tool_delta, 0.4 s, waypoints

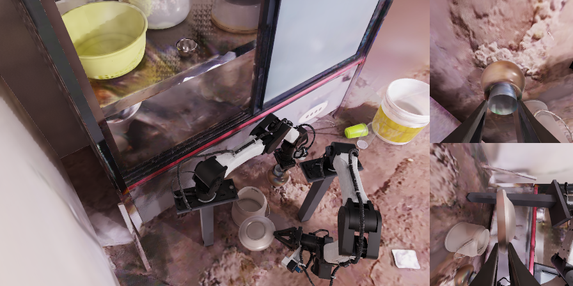R 225 1143 419, -91 24 33, -23 -97 8, 15. L 317 1298 812, -1 100 -2, 30 -1 -95, 48. Camera 1423, 0 81 59, 100 0 0

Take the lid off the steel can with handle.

R500500500500500500496 L468524335502502502456
